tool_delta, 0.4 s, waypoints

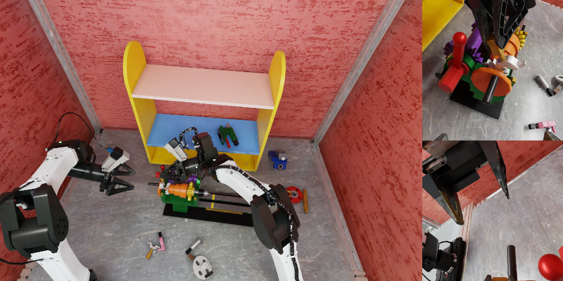R -148 677 427, -94 28 -17, 5 64 76, 13. L -258 677 405, 88 47 6, 20 -25 -95, 70. Camera 882, 2 75 66, 100 -3 0

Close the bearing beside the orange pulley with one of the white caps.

R501507498499500500487 L500500500
